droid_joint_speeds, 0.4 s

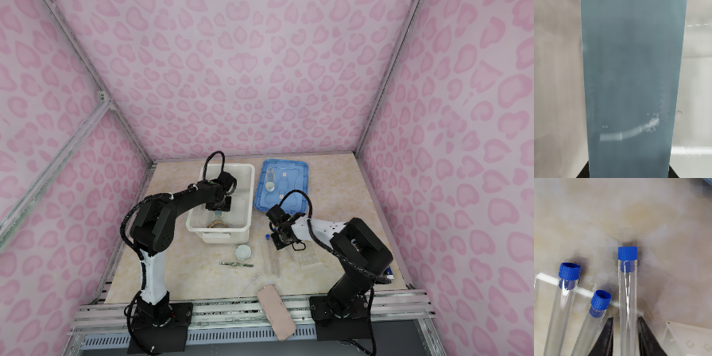R joints 38 91 46 -31 4 14, 244 -130 21, 23 10 -97, 40 -92 0, 23. L joints -27 120 85 -42 -16 -19, 416 144 31, 33 14 -93, -6 -98 -17, 39. Camera -136 -77 896, 63 0 -77, -4 -100 -3

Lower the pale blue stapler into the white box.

[0.00, 0.00, 0.00, 0.00, 0.00, 0.00, 0.76, 0.00, 0.00, 0.01, 0.00, 0.00, 0.00, 0.71]
